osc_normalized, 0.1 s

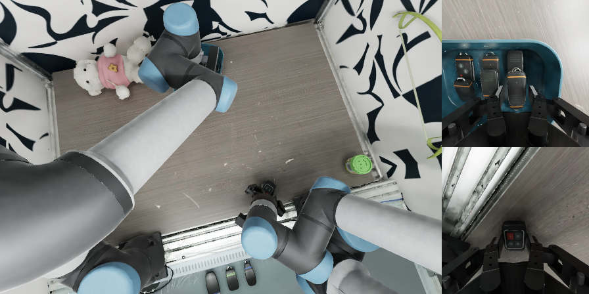R 112 -148 23, 25 -35 -90, 75 66 -5, 38. L 543 1 65, 0 0 -100, -92 38 0, 41. Camera 160 3 744, 20 -5 -98, -24 -97 0

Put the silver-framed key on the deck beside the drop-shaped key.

[0.000, 0.005, 0.001, 0.000, 0.000, 0.000, 0.99, 0.000, -0.001, 0.002, 0.000, 0.000, 0.000, -0.05]
